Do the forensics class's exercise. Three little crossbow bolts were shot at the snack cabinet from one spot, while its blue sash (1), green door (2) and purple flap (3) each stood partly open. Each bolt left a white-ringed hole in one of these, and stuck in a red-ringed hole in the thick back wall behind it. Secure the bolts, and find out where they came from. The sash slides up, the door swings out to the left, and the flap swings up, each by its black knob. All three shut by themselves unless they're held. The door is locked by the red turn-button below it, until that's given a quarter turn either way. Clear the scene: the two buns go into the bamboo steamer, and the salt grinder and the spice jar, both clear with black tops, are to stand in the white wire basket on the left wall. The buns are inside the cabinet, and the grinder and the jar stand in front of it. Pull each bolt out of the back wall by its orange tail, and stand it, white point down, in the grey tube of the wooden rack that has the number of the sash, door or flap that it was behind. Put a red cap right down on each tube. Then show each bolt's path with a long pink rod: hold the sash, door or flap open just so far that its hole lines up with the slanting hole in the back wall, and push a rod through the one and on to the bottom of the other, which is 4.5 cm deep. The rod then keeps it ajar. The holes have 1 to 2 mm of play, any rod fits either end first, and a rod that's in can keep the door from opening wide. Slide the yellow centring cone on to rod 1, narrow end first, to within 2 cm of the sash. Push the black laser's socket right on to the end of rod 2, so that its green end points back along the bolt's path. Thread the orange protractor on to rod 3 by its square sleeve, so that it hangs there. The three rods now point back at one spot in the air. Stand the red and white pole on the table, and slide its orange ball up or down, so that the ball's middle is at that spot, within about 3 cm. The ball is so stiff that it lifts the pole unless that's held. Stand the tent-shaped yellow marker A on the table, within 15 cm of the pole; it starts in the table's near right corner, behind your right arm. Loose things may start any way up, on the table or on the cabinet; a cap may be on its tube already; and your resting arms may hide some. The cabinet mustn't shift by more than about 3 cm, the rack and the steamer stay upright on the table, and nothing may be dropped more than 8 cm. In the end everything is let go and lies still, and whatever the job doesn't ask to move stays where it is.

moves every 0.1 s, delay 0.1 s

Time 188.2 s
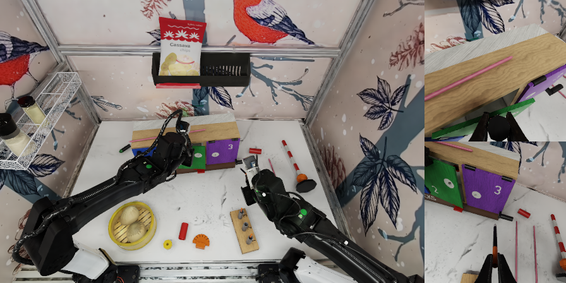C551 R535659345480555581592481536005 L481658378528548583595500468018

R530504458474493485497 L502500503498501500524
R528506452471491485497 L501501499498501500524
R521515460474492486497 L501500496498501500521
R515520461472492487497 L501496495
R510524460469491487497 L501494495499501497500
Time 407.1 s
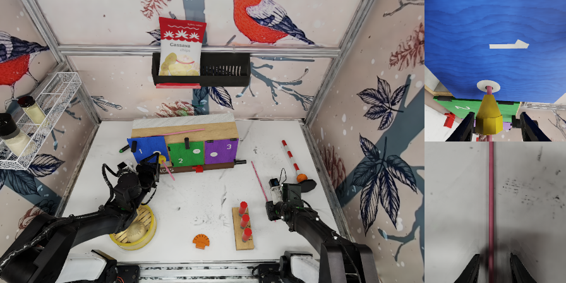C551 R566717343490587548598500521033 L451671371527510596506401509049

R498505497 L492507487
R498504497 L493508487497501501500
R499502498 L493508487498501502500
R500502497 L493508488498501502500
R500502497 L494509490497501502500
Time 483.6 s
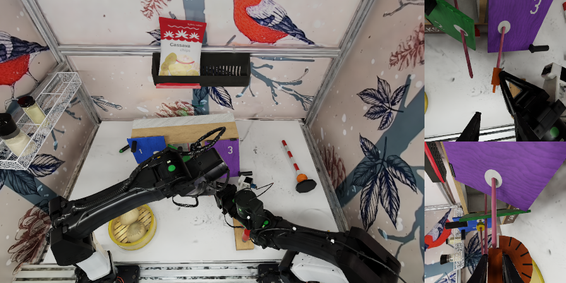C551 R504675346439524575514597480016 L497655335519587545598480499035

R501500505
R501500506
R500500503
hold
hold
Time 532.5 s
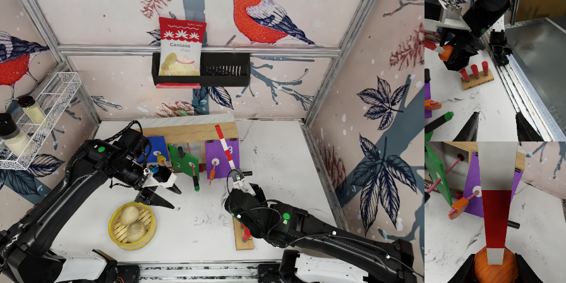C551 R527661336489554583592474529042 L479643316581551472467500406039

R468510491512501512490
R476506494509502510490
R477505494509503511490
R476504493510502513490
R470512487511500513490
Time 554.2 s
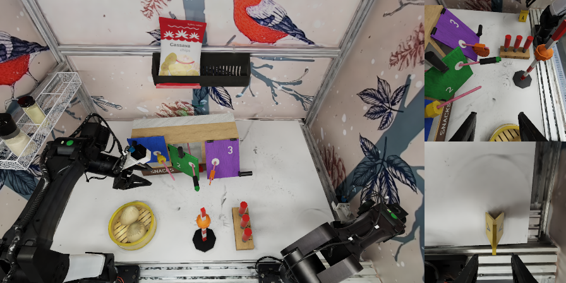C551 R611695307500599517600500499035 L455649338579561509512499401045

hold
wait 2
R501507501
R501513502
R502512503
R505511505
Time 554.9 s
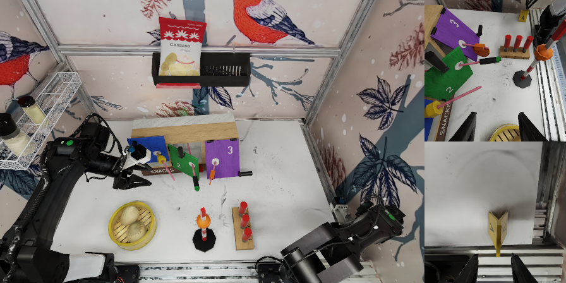C551 R610697306498599516600502499035 L455649338579561509512499401045

R508511506501500497500
R507513506
R506510505
R507507506
R507507506
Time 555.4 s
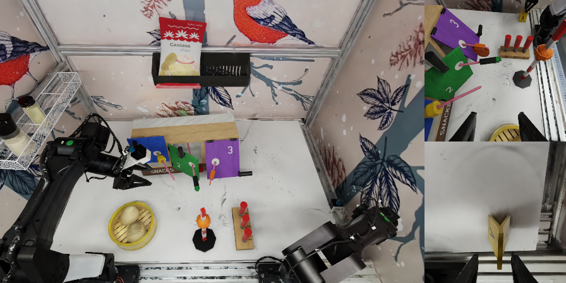C551 R610701307499599516600501500035 L455649338579561509512499401045

R506509505
R505510505
R505509505
R506506505
R506503504
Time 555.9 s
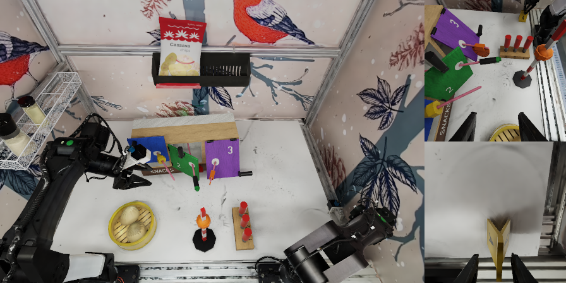C551 R610704307499599516600501500035 L455649338579561509512499401045

R506502503
R505501503
R504501503
R503501502
R503501502500501499465
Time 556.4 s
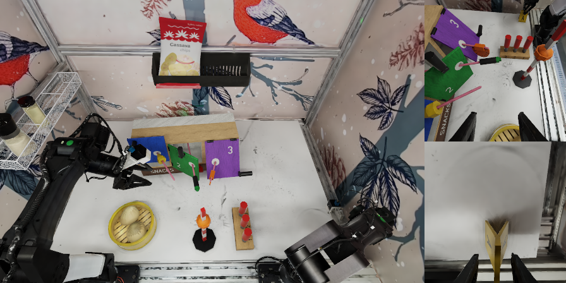C551 R610705308500599517600500500035 L456649337579561509512499401045

R503501501500501499465
R502501500500500500487
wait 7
R500490499
R500479499
R489465509502502500496
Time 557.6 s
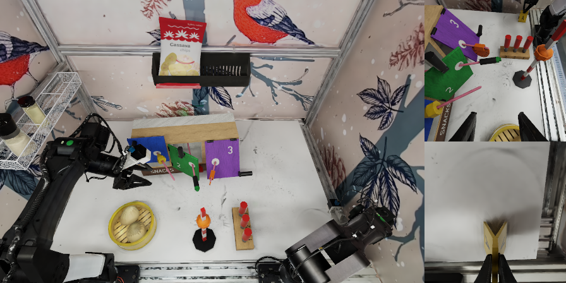C551 R610704308499599517600501499006 L456648337579561509512499401045

R476454518505505501496
R464457522506507502496
R460464521507509505496
R460472520507511507496
R470479515506511507496
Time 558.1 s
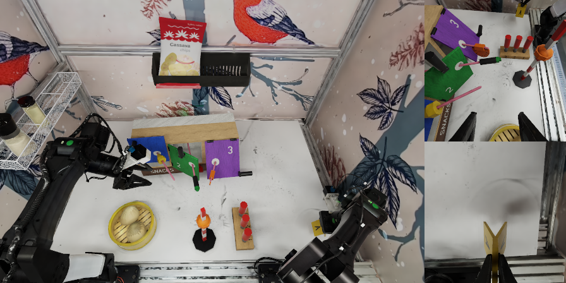C551 R602692316501598522600499498006 L456648337579561509512499401045

R471477516507511506496
R471474518508511505496
R466470522509510505496
R474474517508510504496
R474474515507511506496
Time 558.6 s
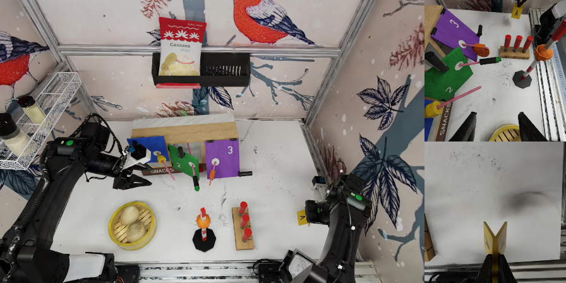C551 R589685323497596527599506492006 L456648337579561509512499401045

R471474514506511507496
R465470516506510508496
R474474512506509506496
R476474511504511506496
R474474511503511506496
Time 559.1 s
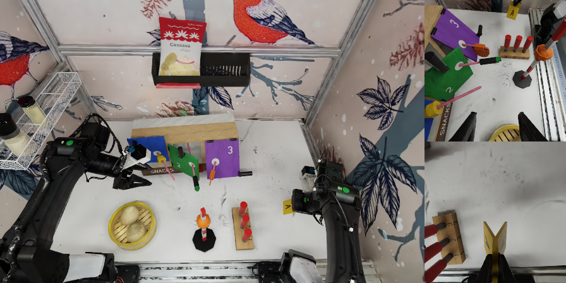C551 R576679328490594532598515486006 L456648337579561509512499401045

R467470513503509506496
R477475511503509504496
R478477510502510504496
R475477510501510504496
R468473512501509505496
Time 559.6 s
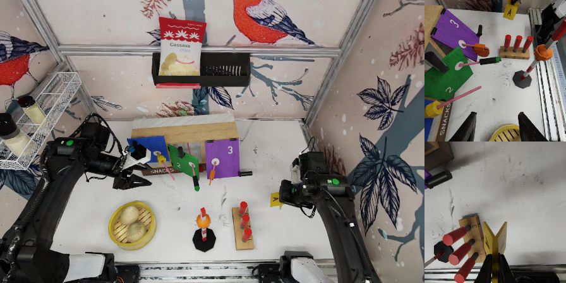C551 R563672332485594532596521482006 L456648337579561509512499401045

R477476511502509504496
R478479510501510503496
R474481509500510502496
R465479510499508501496
R475482509500508501496
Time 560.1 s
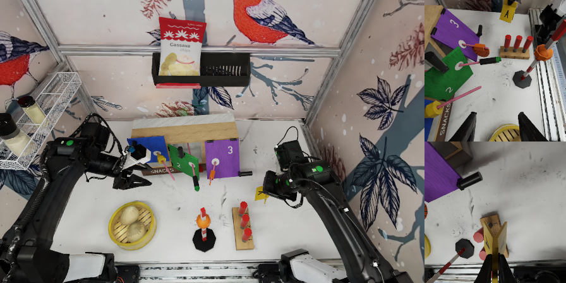C551 R549666335482594529594525478006 L456648337579561509512499401045

R476485508500509499496
R474487505499509498496
R465487505498507497496
R475489505500507498496
R477495502500508496496
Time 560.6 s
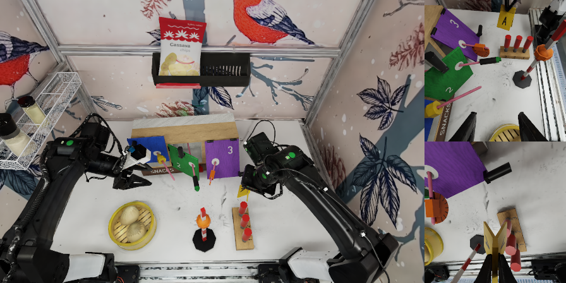C551 R534664337483596523594522474006 L456648337579561509512499401045

R476500498499508495496
R467502497498507493496
R477501500500507495496
R484507497500508493496
R487512493501507492496
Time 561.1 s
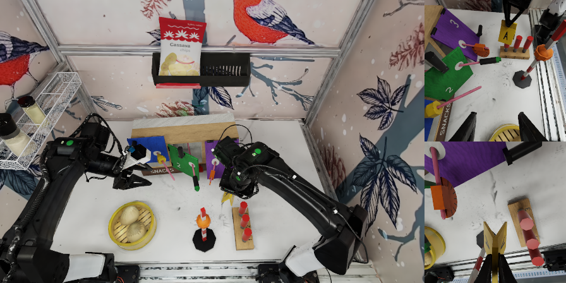C551 R521667334491598517594514470006 L456648337579561509512499401045

R482519489500506489496
R486516492500505491496
R493522497502506493496
R498526500503506494496
R498533500503505494496
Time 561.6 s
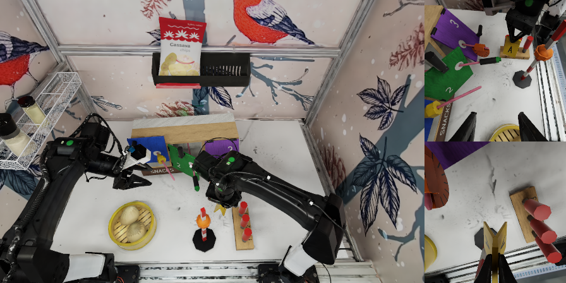C551 R514677329501599513594503466006 L456648337579561509512499401045

R496538502504503496496
R496539506505502499496
R498526509505502500496
R496521512506501501496
R495519512506501502496
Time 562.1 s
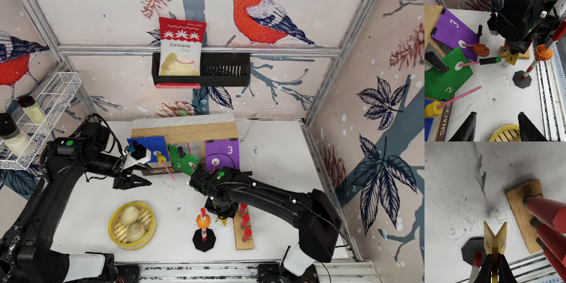C551 R514692327507599511593498464006 L456648337579561509512499401045

R499521510505501501496
R500519509505501500496
R499515510505500500496
R499512509505500500496
R500510509504501499496
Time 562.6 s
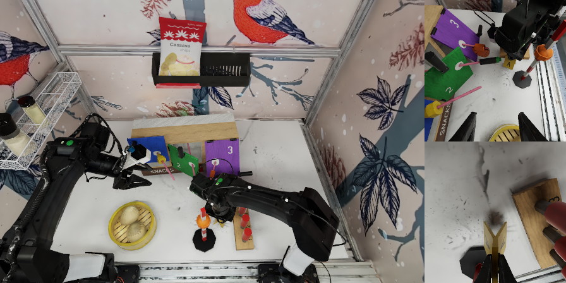C551 R513700327505599512593500463006 L456648337579561509512499401045

R501508509504501499496
R502507508504501499496
R503507507504501499496
R503507507504500499496
R503505507504501498496
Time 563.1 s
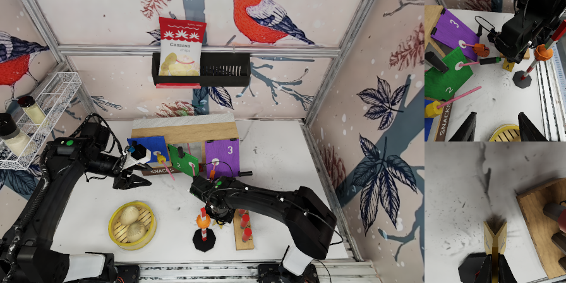C551 R512704327504599512593501463006 L456648337579561509512499401045

R503502507503501498496
R505502507503501498496
R504502506503500498496
R504502506503500498496
R504503506503500497496
R504502506503500498496
R504502505503500498496
R503502503
R503502502
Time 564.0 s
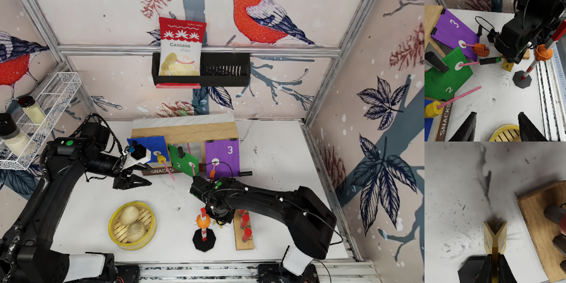C551 R513705328505599514593501463006 L456648337579561509512499401045

R503502502
R502502502
R502502502
R502502501
R502502501
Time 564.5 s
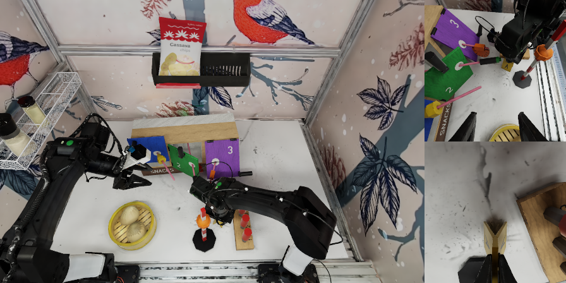C551 R513705328505599515593501463006 L456648337579561509512499401045

R502502501
R502502501
R502502501
R502502501
R502502501
R502502500500500499524
R502502500500500499524
R502501500500500499517
R500496500
R498494500
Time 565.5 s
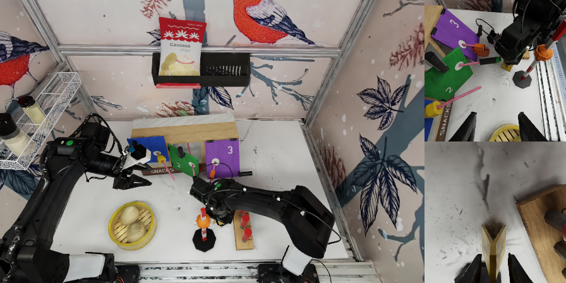C551 R513707329507598516593500463028 L456648337579561509512499401045

R498494500
R498494500
R498495500
R498485500
R499476500
R499463499
R501455498
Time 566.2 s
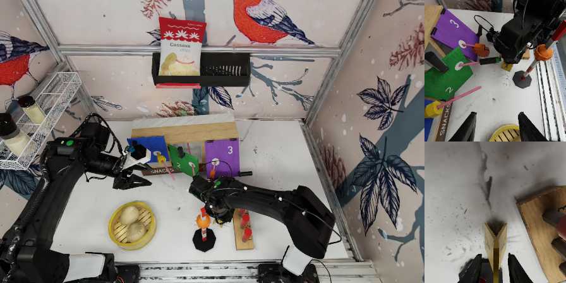C551 R512703330506598516593500463028 L456648337579561509512499401045

R504452496
R506453494
R516452495497500497500
R523449498497500497500
R539451506497500497500
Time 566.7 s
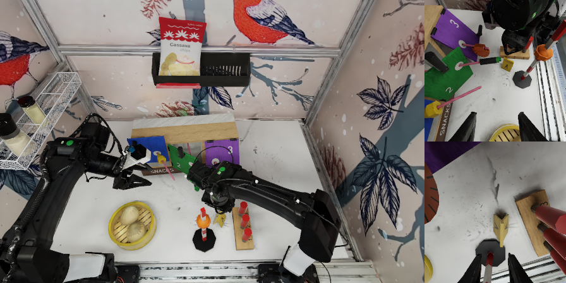C551 R511683332503598518593504463028 L456648337579561509512499401045

R550454511497499497500
R540472505496498496500
R522487497496496497500
R505499491496495498500
R500502493497496499500
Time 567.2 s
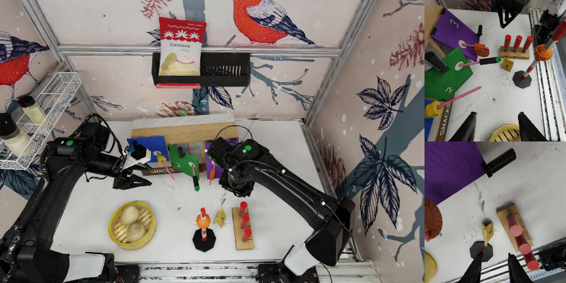C551 R525669337506598518592502460028 L456648337579561509512499401045

R498502494498497500500
R497502495498498500500
R497502496
R498502497
R499501498
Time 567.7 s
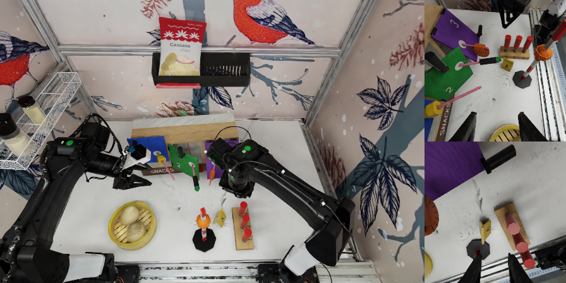C551 R525669336506598517593500462028 L456648337579561509512499401045

hold
hold
hold
hold
hold
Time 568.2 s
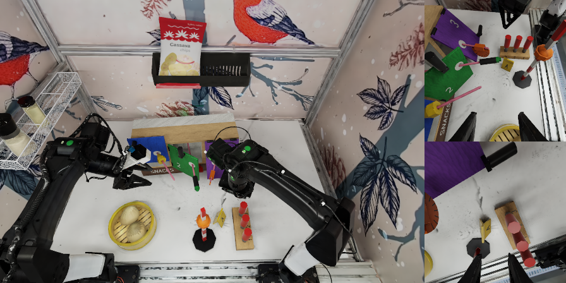C551 R525669335506599516593500463028 L456648337579561509512499401045

hold
hold
hold
hold
hold
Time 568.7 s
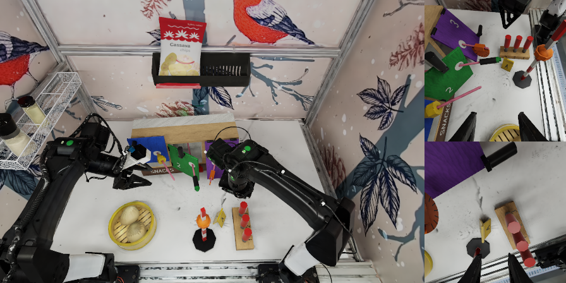C551 R525669335506599516593500463028 L456648337579561509512499401045

hold
hold
hold
hold
hold
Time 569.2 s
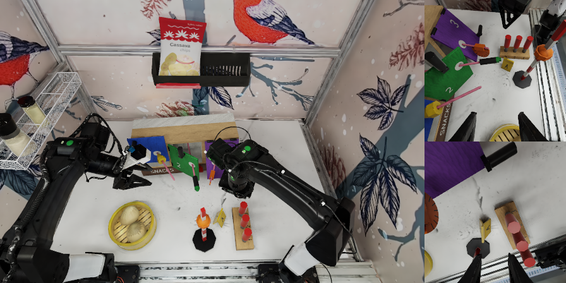C551 R525669335506599516593500463028 L456648337579561509512499401045

done
